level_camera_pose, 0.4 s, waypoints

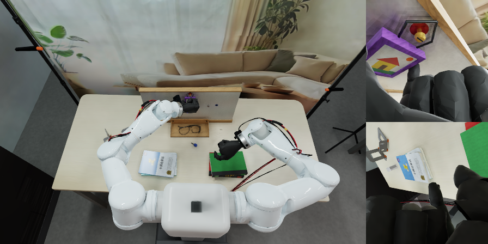R 171 1088 481, -21 96 17, 92 14 36, 31, tips -9 -133 192, -6 -170 191, -20 -127 109, -5 -129 101, 11 -124 92. L 26 1006 768, 3 47 88, 100 0 -3, 56, tips -39 99 194, -36 166 191, -34 122 110, -15 126 104, -3 128 97. Camera 1277, -2 85 52, 100 2 0
R543772370479596517592514536031t500500500i500500500m500500500r500500500l500500500 L506752442503547588600500497056t500500500i500500500m500500500r500500500l500500500

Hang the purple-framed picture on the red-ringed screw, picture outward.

R543772370479596517592514536035t501500500i500501500 L506753443502547588600500497049i499501500
